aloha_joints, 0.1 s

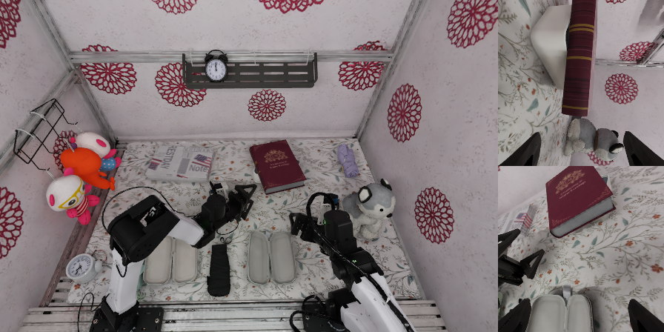R joints 14 36 24 -24 -5 30, 245 -228 154, 78 28 -56, 0 -89 -45, 93. L joints -43 120 49 60 2 -90, 374 -65 103, 68 -71 -18, 12 -13 98, 82. Camera -147 -47 888, 64 -1 -77, -2 -100 0
[-0.755, 2.090, 0.861, 1.044, 0.040, -1.562, 0.88, 0.239, 0.629, 0.425, -0.413, -0.089, 0.530, 1.00]

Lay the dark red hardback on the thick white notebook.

[-0.762, 2.153, 0.885, 1.129, 0.025, -1.565, 0.88, 0.239, 0.629, 0.425, -0.413, -0.089, 0.530, 1.00]
